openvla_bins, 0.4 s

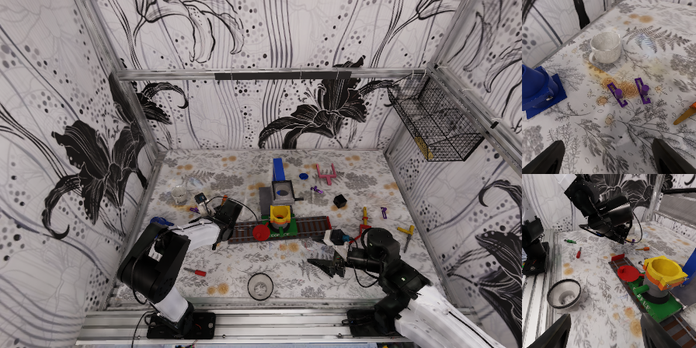R 157 222 726, -90 -6 43, 33 -73 60, 66. L -220 162 930, -57 -9 82, 77 -41 49, 81. Camera 897, -1 -64 -77

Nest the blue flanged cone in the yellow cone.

128 128 128 128 128 128 188 92 142 133 152 95 104 230
